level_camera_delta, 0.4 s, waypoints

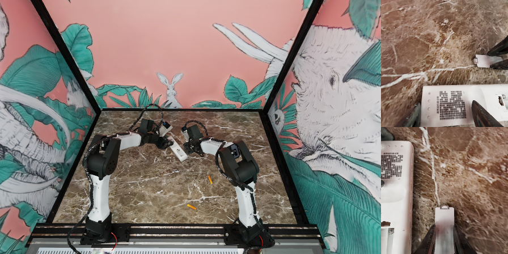R -8 861 563, -30 82 49, 83 -2 55, 24. L -125 853 595, 67 65 35, 57 -16 -80, 65. Camera 880, 0 77 63, 100 0 0

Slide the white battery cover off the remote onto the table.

R499506500499499502496 L500500500500500500499
